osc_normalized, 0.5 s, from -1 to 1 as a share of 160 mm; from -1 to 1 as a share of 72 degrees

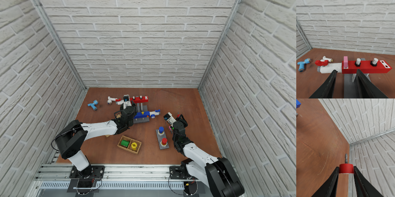R 312 -290 144, 93 -28 -25, 8 -51 85, 32. L 397 71 204, 98 13 -17, 14 -99 1, 45. Camera -140 -73 889, 64 1 -77, 1 -100 0

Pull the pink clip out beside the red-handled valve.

[0.000, 0.000, 0.000, 0.000, 0.000, 0.000, 1.00, 0.142, 0.019, -0.017, -0.005, -0.003, -0.009, 0.24]
